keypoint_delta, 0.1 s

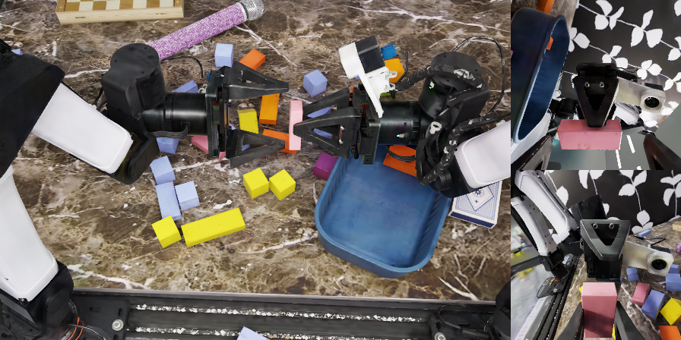R 61 539 382, -100 2 2, 3 36 93, 27. L 25 540 391, 100 0 -5, 2 -93 36, 84. Camera 702, 0 87 50, 100 0 0

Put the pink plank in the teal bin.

R529503486499529541510531511 L469506496505520520492523507
